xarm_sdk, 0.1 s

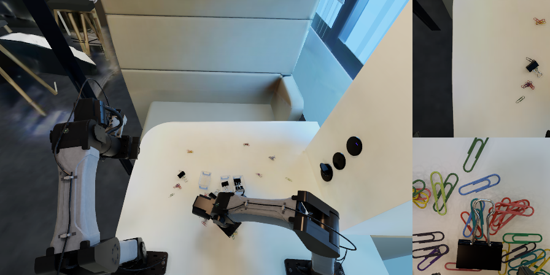R 149 -2 31, 18 -14 -97, -67 -74 -1, 54. L 276 357 316, 47 0 -88, 2 -100 1, 92. Camera -87 72 846, 63 2 -78, 5 -100 1
right.set_servo_cartesian([149.0, -2.4, 31.2, -179.2, -13.2, -42.3])
right.set_gripper_position(497)
left.set_servo_cartesian([275.9, 356.6, 315.7, 179.3, -28.2, 1.7])
left.set_gripper_position(849)

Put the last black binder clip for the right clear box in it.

right.set_servo_cartesian([152.2, -4.7, 22.6, -179.6, -13.4, -41.9])
right.set_gripper_position(502)
left.set_servo_cartesian([275.9, 356.6, 315.7, 179.3, -28.3, 1.7])
left.set_gripper_position(850)
